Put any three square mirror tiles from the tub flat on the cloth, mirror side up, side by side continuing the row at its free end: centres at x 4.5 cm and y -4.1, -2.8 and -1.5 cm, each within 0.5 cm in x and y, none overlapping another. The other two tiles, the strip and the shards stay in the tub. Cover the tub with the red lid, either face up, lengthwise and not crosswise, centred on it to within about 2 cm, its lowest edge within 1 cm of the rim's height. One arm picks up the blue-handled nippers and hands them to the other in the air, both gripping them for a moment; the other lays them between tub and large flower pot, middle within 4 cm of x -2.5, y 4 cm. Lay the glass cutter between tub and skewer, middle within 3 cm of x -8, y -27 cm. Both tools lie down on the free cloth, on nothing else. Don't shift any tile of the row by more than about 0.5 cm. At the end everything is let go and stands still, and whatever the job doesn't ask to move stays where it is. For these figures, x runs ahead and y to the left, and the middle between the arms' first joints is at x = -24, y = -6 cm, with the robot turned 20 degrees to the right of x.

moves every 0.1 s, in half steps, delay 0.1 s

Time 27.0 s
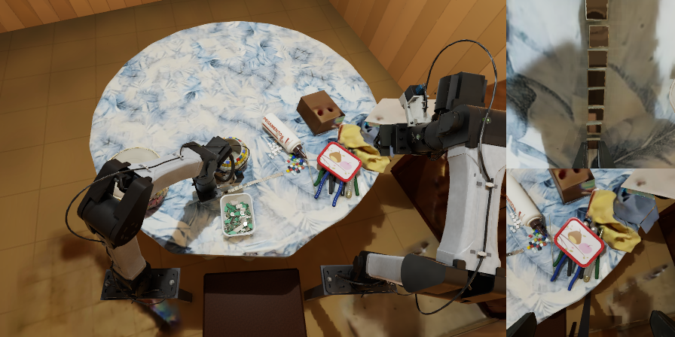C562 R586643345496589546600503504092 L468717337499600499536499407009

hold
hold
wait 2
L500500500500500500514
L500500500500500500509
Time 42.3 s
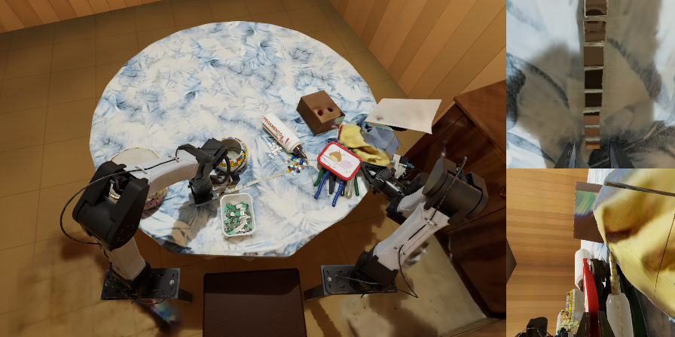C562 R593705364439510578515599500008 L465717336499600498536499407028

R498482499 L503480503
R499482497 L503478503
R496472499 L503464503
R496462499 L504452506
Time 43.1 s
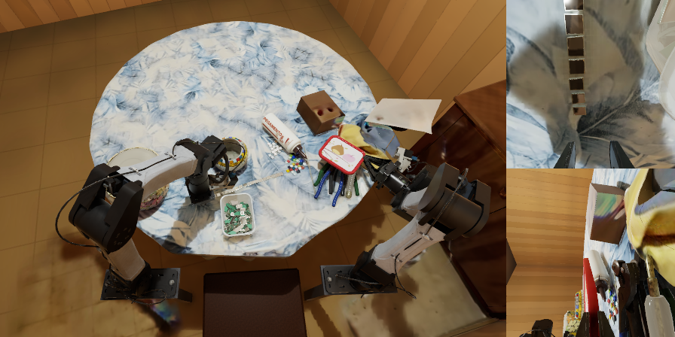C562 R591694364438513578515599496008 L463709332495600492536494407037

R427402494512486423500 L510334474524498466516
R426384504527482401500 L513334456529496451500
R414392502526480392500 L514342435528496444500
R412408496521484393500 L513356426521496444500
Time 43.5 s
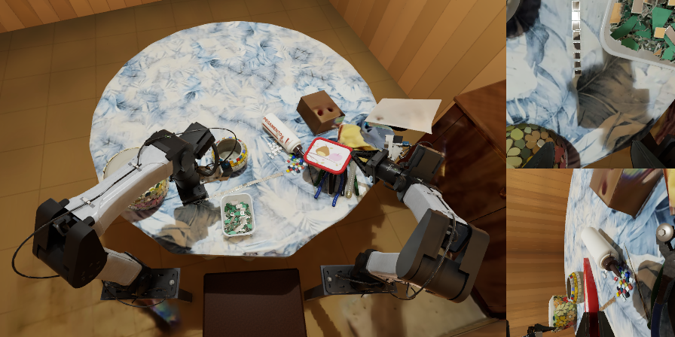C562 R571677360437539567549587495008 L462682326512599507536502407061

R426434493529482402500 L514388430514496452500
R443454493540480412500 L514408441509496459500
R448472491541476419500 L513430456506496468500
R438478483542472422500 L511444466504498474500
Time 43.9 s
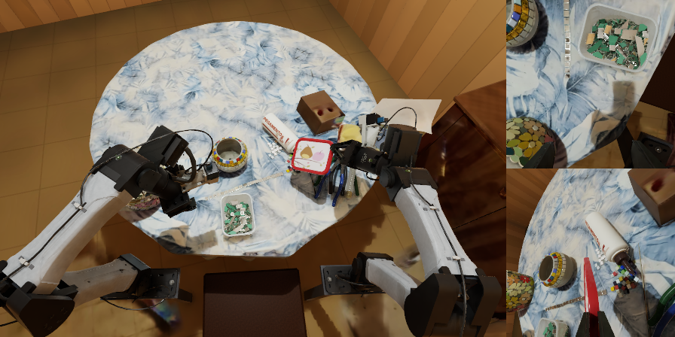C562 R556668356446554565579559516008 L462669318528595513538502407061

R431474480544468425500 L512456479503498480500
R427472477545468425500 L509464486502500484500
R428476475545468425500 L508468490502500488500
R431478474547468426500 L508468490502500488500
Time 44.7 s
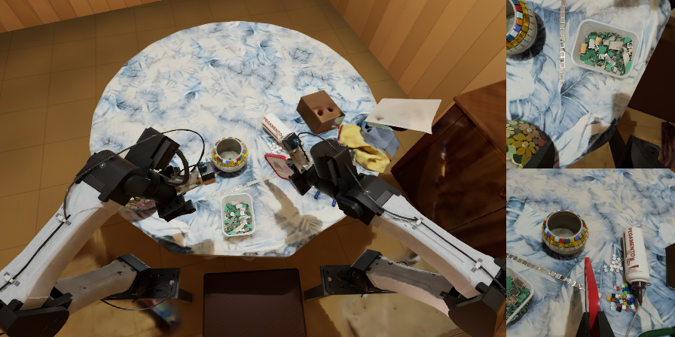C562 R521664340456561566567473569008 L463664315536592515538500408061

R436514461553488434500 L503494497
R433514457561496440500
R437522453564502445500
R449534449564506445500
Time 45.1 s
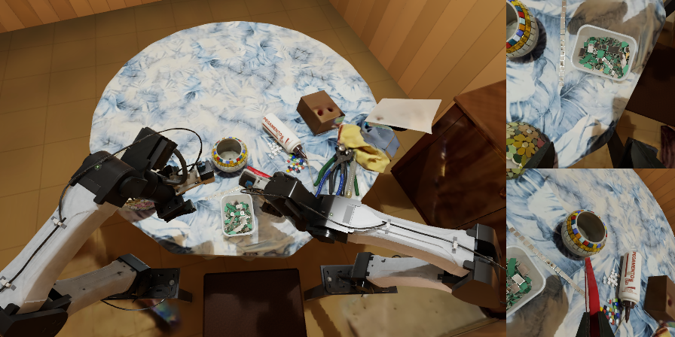C562 R506668329462556574544441568008 L464663315538591515539499408061

R458546446564508445500
R460550442565508448500
R459550439566506450500
R458546437565504452500
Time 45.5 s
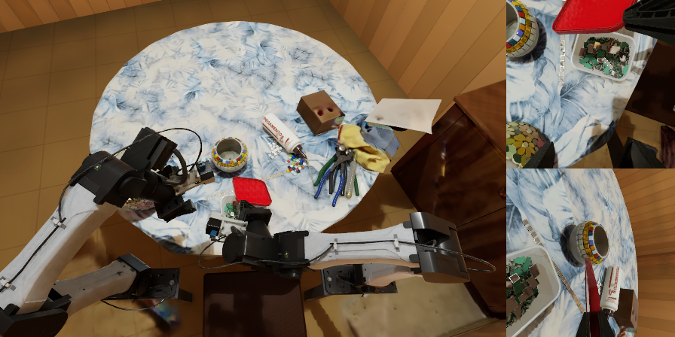C562 R493678316470541586519414547008 L464663315538591515539499408061

R459538444557504462500
R458532452551504472500
R470534467535506487500
R481540478523508496500
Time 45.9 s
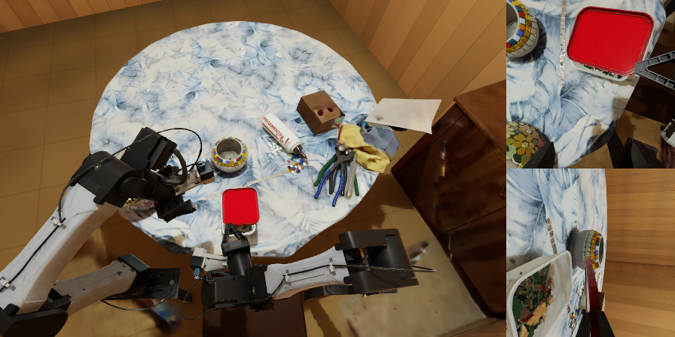C562 R485688305474524593495403524008 L464663315538591515539499408061

R490532488514508503500
R492522493509506510500
R497508497506506513500
R498502499507504511500
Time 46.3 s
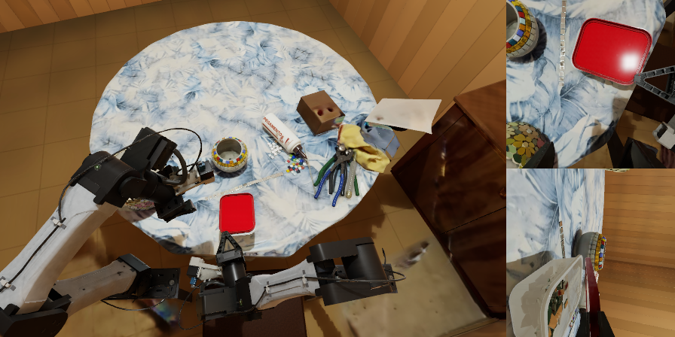C562 R483694303476520595490402518008 L464663315538591515539499408061

R499500502505504510500
R502502501506504507500
R506504502506504502500
R504504501506504502500
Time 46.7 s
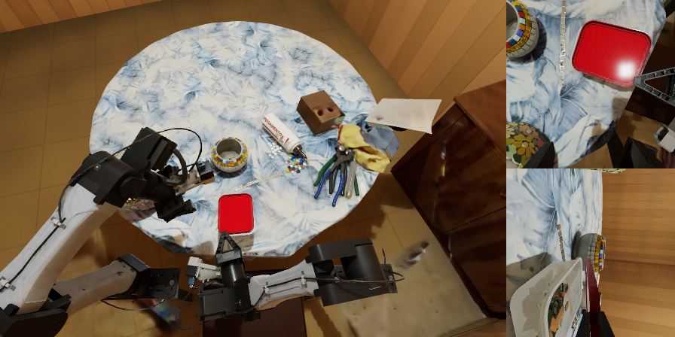C562 R482694302476519595494402518008 L464663315538591515539499408061

R502502501505502504500
hold
hold
hold
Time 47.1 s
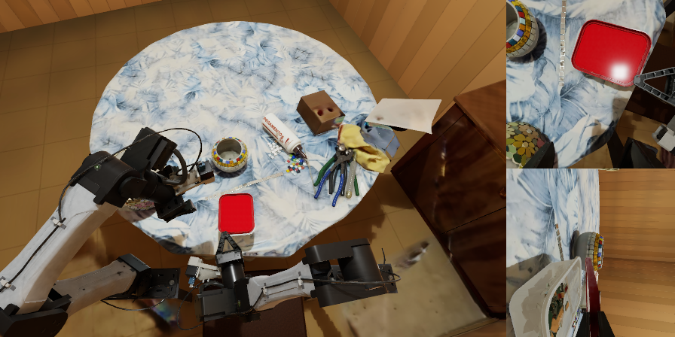C562 R482694303477517596496401516008 L464663315538591515539499408061

hold
R502504501
R502504501
R504504501
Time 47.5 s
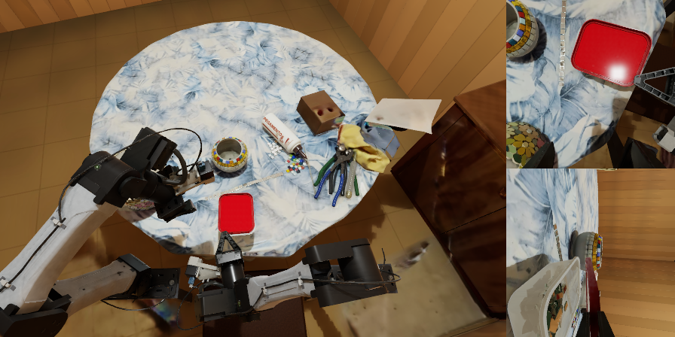C562 R482694303477516596497401516008 L464663315538591515539499408061

R504504501
R504504501
R508508501
R510512502
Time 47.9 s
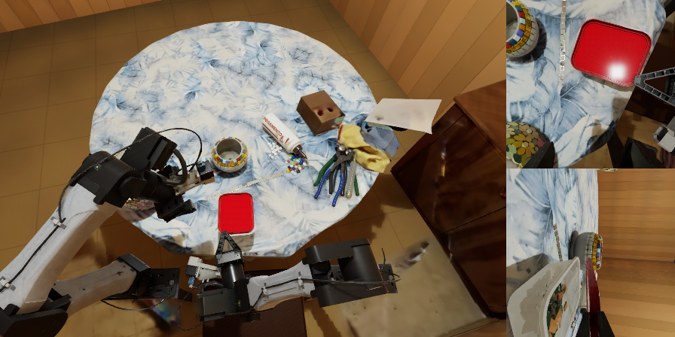C562 R482694303477516596496401516008 L464663315538591515539500408061

R508514501
R504514500
R503516499
R503518499
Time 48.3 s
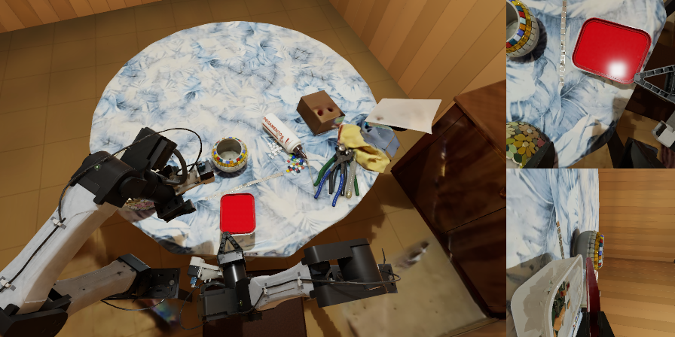C562 R483696303477516596495401516007 L464663315537591515539500408061

R503514499
R502508501
R502504501
R502504501
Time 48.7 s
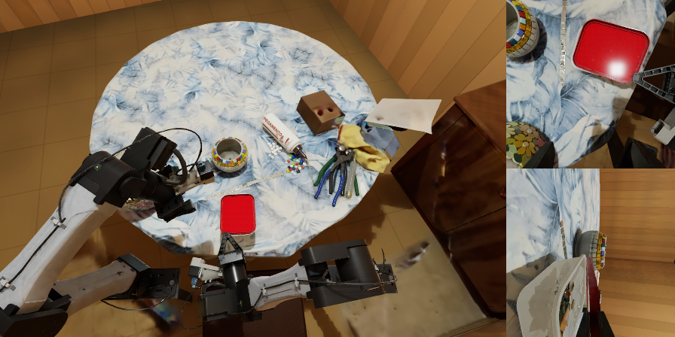C562 R483697303477516596495401516007 L463663315537591515539500408061

R502504501
hold
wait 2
R500502500498500499540
R500502500498500499540
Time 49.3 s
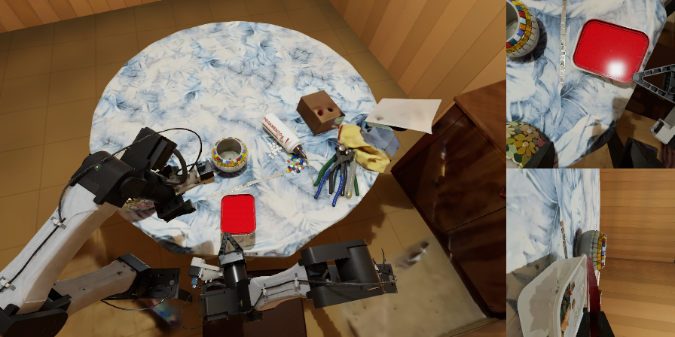C562 R483697303477516596495401516026 L463663315537591515539500408061

R500502500500500500540
R498502499499500502524
R500502500500500500513
hold
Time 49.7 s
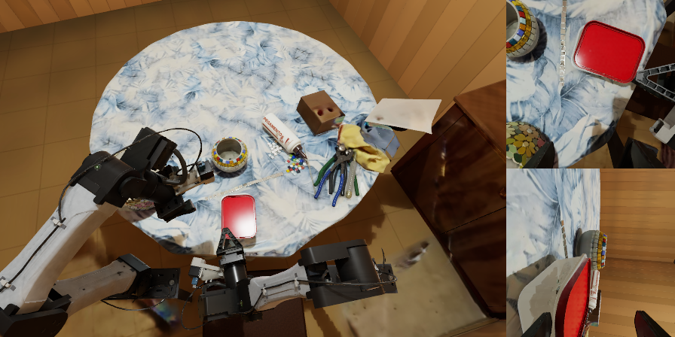C562 R484697303477516596495401515069 L463663315537591515539500408061

hold
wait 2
R498500493
R496500488499498502500
R489498479499494504500
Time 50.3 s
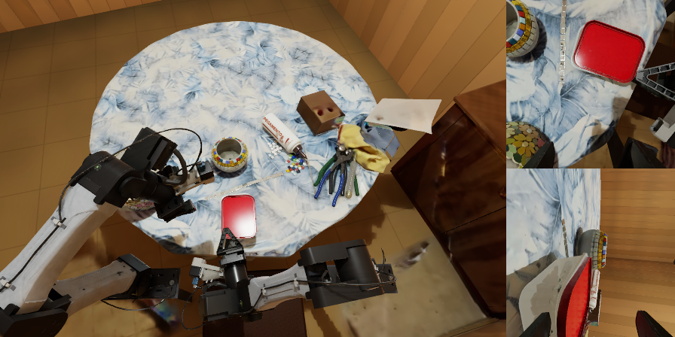C562 R484698303477516596493401515069 L463663315537591515539500408061

R485492473498492506500
R486492469499492504500
R487492467499490502500
R485482471495492502500
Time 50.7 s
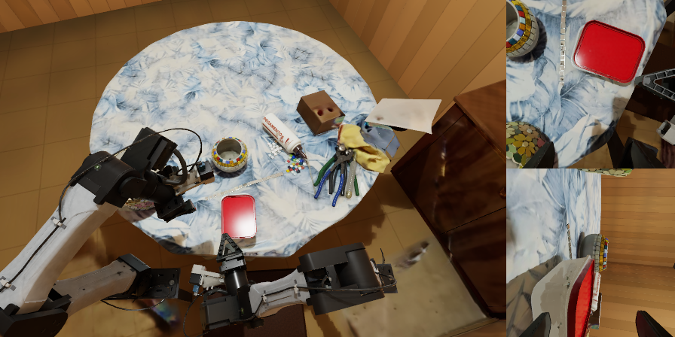C562 R483699298473517595493401515069 L463663315537591515539500408061

R488474476489494500500
R489450485475496499500
R479422488461498507500
R487402501450506520500
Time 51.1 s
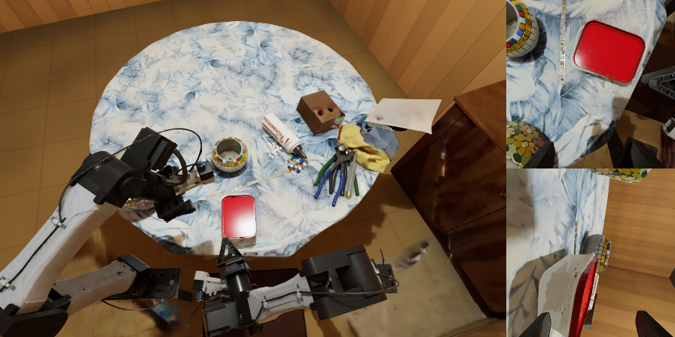C562 R485697296473525593479404520069 L463663315537591515539500408061

R499398515444516530500
R528426540446528542500
R546452558450538552500
R560466568453544555500
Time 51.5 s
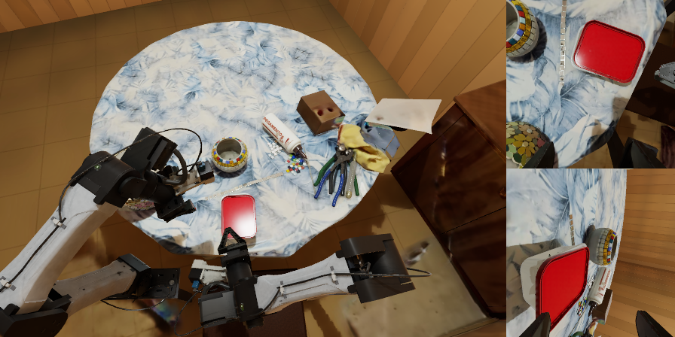C562 R488685301479543588496410543069 L463663315537591515539500408061

R574474571456546554500
R582480572459548553500
R583482570459546551500
R584486566460546549500
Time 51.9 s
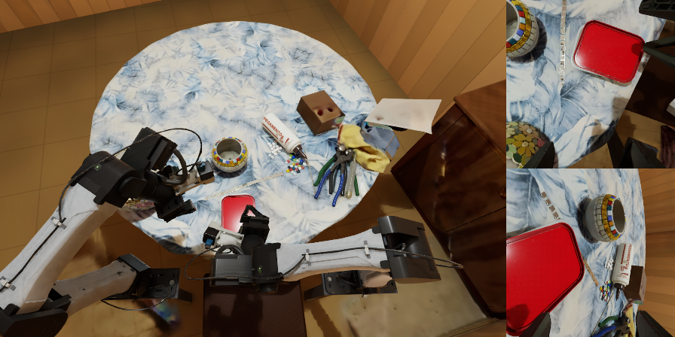C562 R499682312488553584526420555069 L463663315537591515539500408061

R585488564460546549500
R584492560460544549500
R586496556460542549500
R583502551461544547495
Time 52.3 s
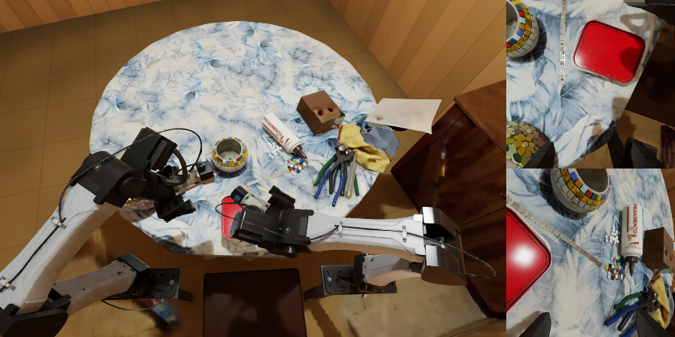C562 R514680325496565575558440555069 L463663315537591515539500408061

R579504547463544546495
R577508544464548540490
R579512540466550534490
R579512539466552532490
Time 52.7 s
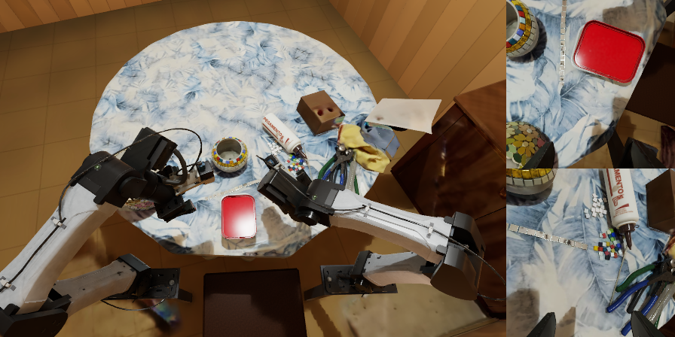C562 R529682336504577563582461542059 L463663315537591515539500408061

R574506541469554535490
R573502545471556536491
R568502547473556537495
R568506547474554535500
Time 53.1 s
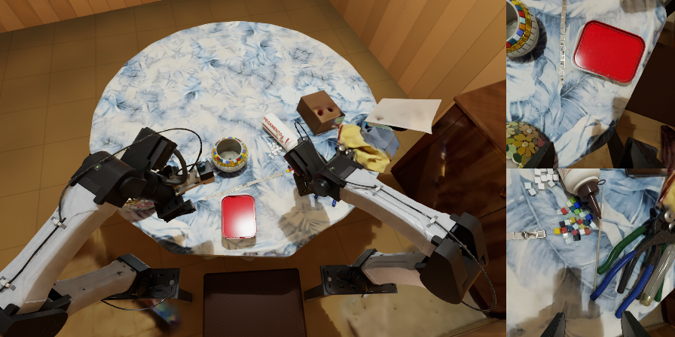C562 R547687343513588547596477517046 L463663315537591515539500408061

R568508547474554535500
R569506550475554533500
R568506551476554534500
R560504550479552533500
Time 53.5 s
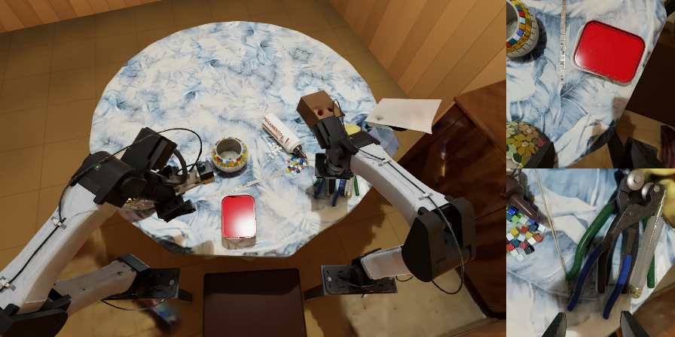C562 R564692351515596524598489482045 L463663315537591515539500408061

R554504548482550532500
R536512546490534526500
R525518546499520519500
R508514535503508514500
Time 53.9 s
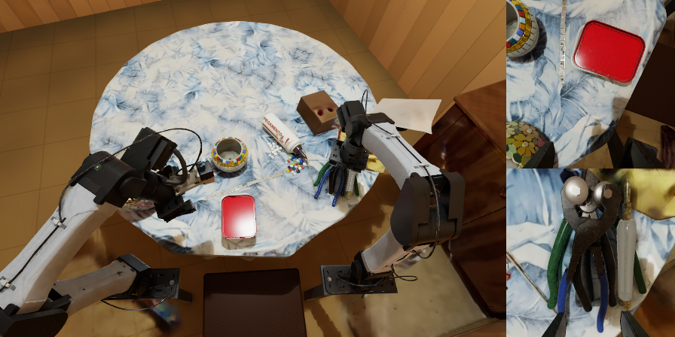C562 R574697357511599511592494462045 L463663315537591515539500408061

R502506535507502511500
R496494526507500509500
R497488520505500508500
R497484518506500507500
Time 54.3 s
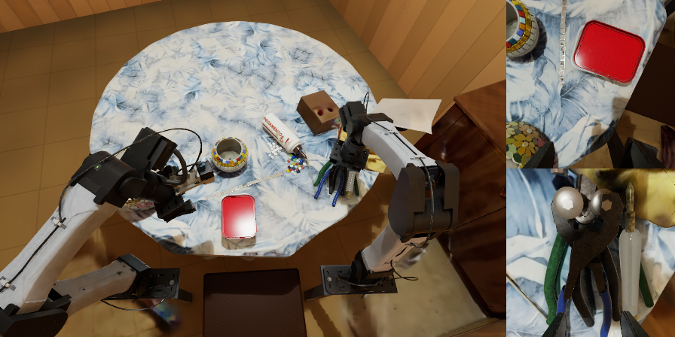C562 R575700359509599510591496459045 L463663315537591515539500408061

R497482518506500507500
R497482518508500507500
R497482518508500507500
R498484516506500507500
R498486512505498504500
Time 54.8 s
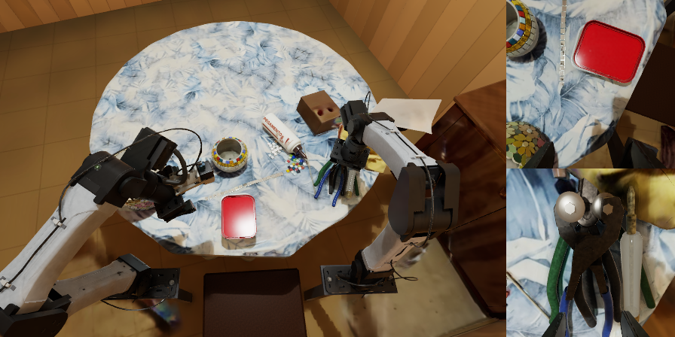C562 R575700360507599511591498459045 L463663315537591515539500408061

R498492506
hold
hold
hold
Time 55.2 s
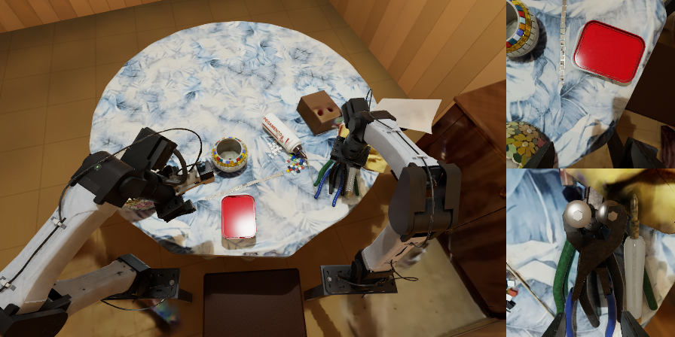C562 R574699361505599512591500459045 L463663315537591515539500408061

R503504503
R505510508502502501500
R511524517501504503500
R514538520
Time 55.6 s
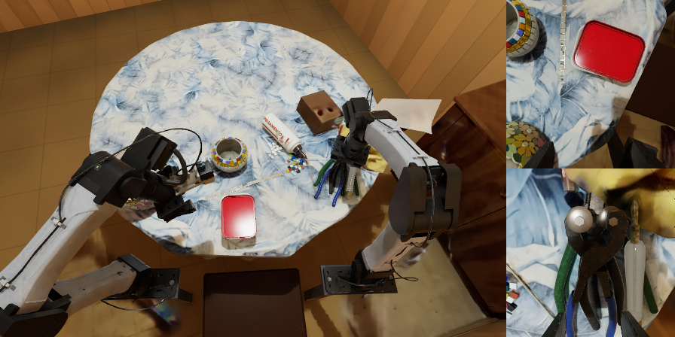C562 R575699363505599514591501459045 L463663315537591515539500408061

R511546515495502502500
R507542511495502502500
R504534506
R503534503
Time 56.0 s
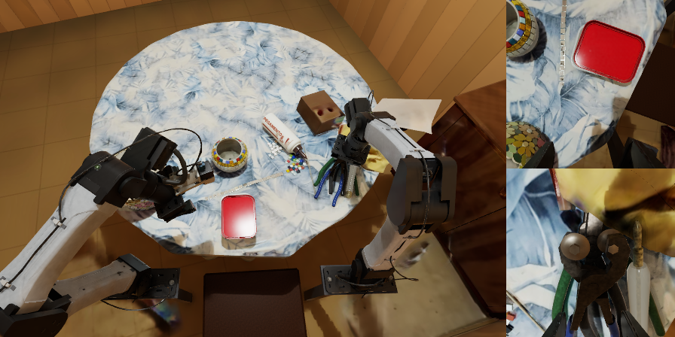C562 R577703367504599515590502457045 L463663315537591515539500408061

R503534499494500500500
R502536494494500500500
R501528492494500500500
R502524488494500500500
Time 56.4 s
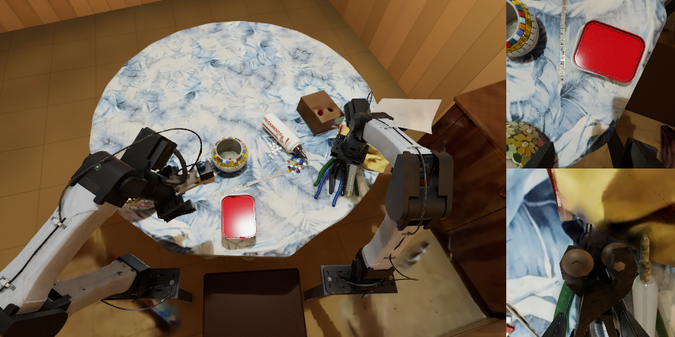C562 R577706369504599516590503457045 L463663315537591515539500408061

R502524484491500501500
R502522484491500501500
R499522485491500501500
R499522485492500499500
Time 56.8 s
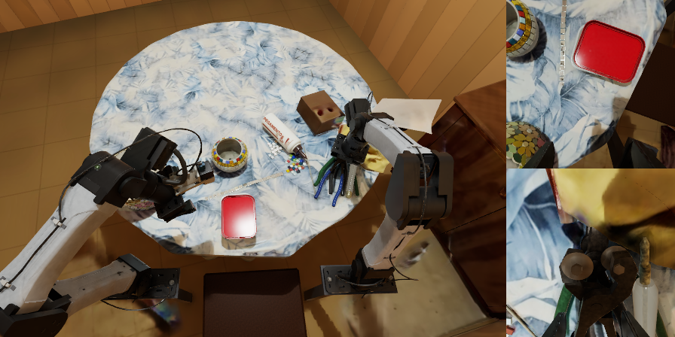C562 R577706369504599516590504457045 L463663315537591515539500408061

R499520485492500499500
R499514487
R500510489
R499506491
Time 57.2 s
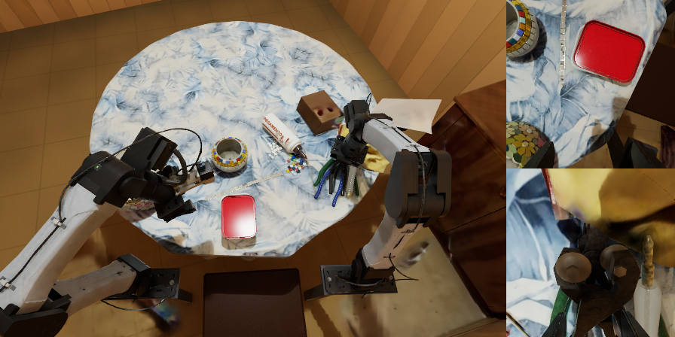C562 R577708368504599514590503457045 L463663315537591515539500408061

R498504493
R498502495
hold
hold
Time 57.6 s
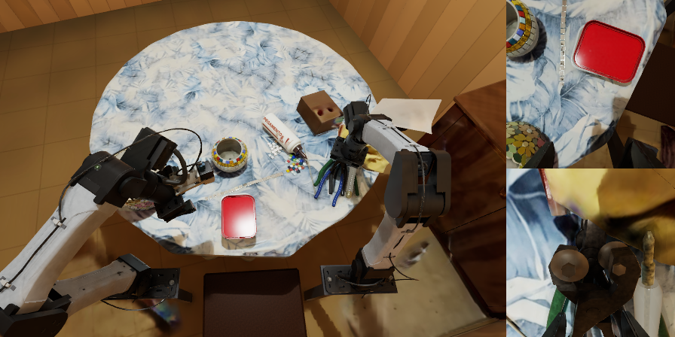C562 R577709368504599513590502457045 L463663315537591515539500408061

hold
R500500500500500500491
R500500500500500500491
R500500500500500500482
R500500500500500500482
R502500501501500498482
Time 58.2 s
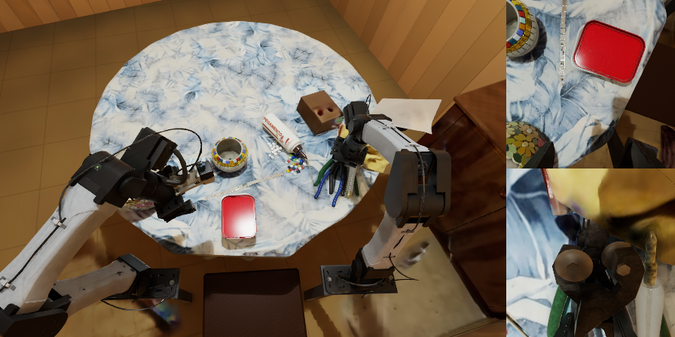C562 R577709368503599513590503457032 L463663315537591515539500408061

R503500499501500498491
R503500499501500498491
R503498499500500500491
R503494497
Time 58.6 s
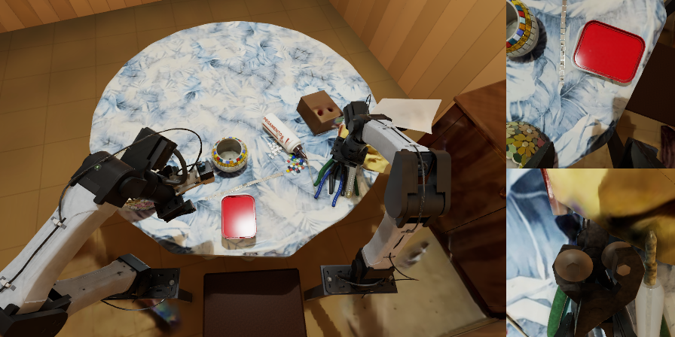C562 R577709368503599513590503457032 L463663315537591515539500408061

R503492499
R500488500
R500486500
R500482500
R500480500
R499476502
R498462510
R497450514507500498490
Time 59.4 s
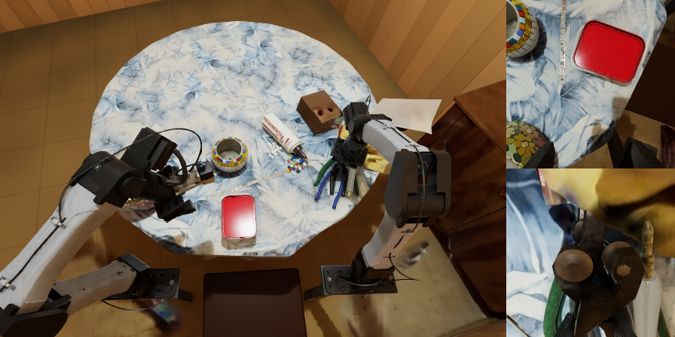C562 R577709365503600509590501457032 L463663315537591515539500408061

R494420517509500499490
R491390529517500500490
R472368534530488499490
R453354529543476499490
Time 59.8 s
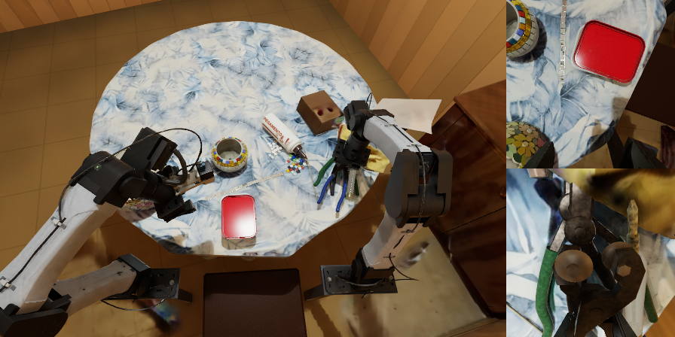C562 R577705362504600502590497458032 L463663315537591515539500408061

R430348514552460498490
R419350504558448499490
R412366488556442498490 L502500501500502496505
R409384474553438496490 L505500504500502494505
